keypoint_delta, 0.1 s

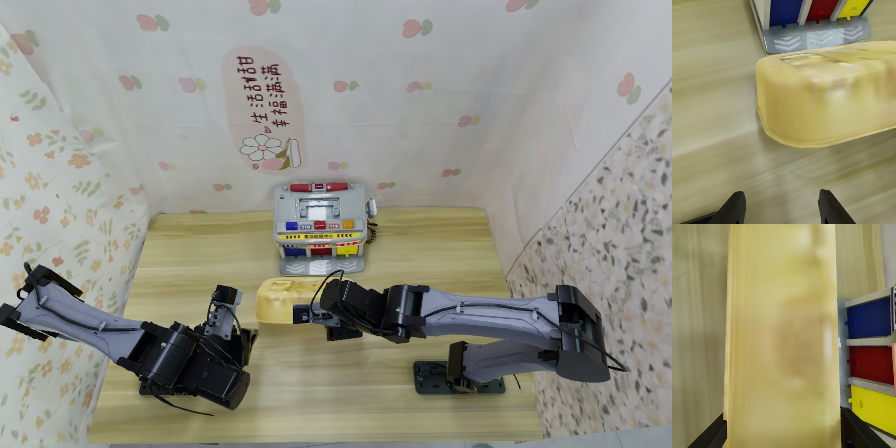R -15 764 283, -49 78 40, -1 -46 89, 65. L -188 747 225, 27 77 58, 96 -16 -24, 50. Camera 898, 0 84 55, 100 0 0

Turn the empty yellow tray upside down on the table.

R484522468496480554498473513 L502459538474523494461508488
